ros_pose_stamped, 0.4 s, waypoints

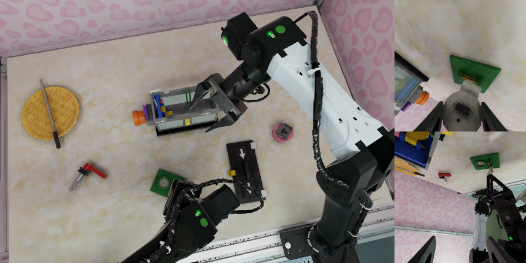R 337 -46 230, -27 75 -60, -86 -47 -20, 61. L 205 51 64, 50 22 -84, -80 50 -34, 45. Camera 156 3 767, 27 -6 -96, -21 -98 0
right_pose: {position: {x: 0.3371, y: -0.0459, z: 0.2296}, orientation: {x: -0.792, y: 0.415, z: 0.331, w: 0.302}}
right_gripper: {position: 0.0613}
left_pose: {position: {x: 0.2052, y: 0.0512, z: 0.0635}, orientation: {x: -0.501, y: 0.818, z: -0.037, w: 0.281}}
left_gripper: {position: 0.0446}

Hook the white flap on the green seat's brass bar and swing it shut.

right_pose: {position: {x: 0.3097, y: -0.0457, z: 0.1913}, orientation: {x: -0.746, y: 0.466, z: 0.424, w: 0.216}}
right_gripper: {position: 0.0615}
left_pose: {position: {x: 0.2153, y: 0.0543, z: 0.0687}, orientation: {x: -0.500, y: 0.805, z: -0.044, w: 0.315}}
left_gripper: {position: 0.0334}
